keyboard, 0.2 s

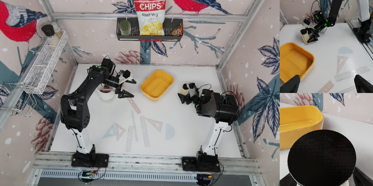R 305 930 629, -48 34 81, 86 1 51, 89. L -43 729 516, 90 41 -12, -13 -1 -99, 88. Camera 969, -1 83 55, 100 1 0

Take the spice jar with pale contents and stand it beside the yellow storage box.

R> r3 L> d1 r2
